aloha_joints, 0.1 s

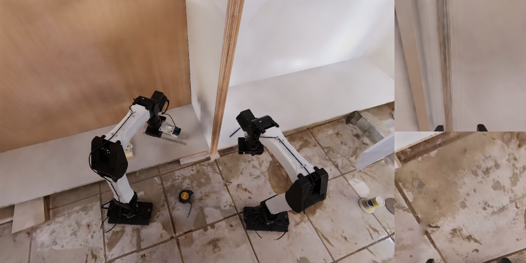R joints 26 83 77 -80 5 26, 238 -212 187, 11 -5 -99, -1 -100 5, 50. L joints -18 100 90 -73 1 86, 329 200 170, 11 -4 -99, -96 25 -12, 27. Camera -184 4 992, 54 1 -84, 4 -100 1
[-0.316, 1.744, 1.576, -1.281, 0.010, 1.506, 0.29, 0.449, 1.450, 1.344, -1.388, 0.089, 0.453, 0.53]

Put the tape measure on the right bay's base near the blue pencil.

[-0.316, 1.744, 1.576, -1.281, 0.010, 1.506, 0.29, 0.572, 1.311, 1.289, -1.443, 0.038, 0.327, 0.60]
